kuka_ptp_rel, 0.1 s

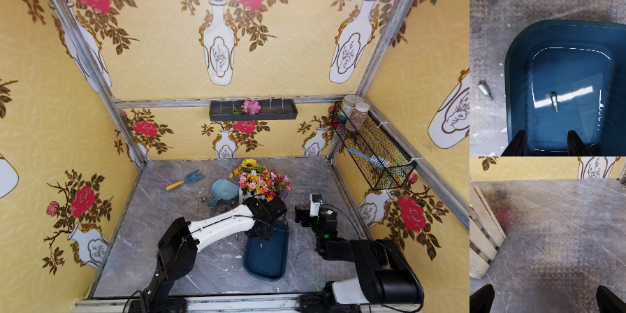R joints -1 84 14 43 -2 2, 350 -306 84, 90 1 -43, 0 -100 -3, 93. L joints -61 120 102 -63 -6 -45, 231 -75 110, 17 -10 -98, -26 -96 5, 37. Camera -104 13 892, 70 0 -71, -2 -100 -2

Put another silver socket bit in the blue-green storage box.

L: PTP_REL {A1 1.89, A2 -1.61, A3 -3.05, A4 2.34, A5 0.30, A6 3.58}
L: GRIP(37.6)
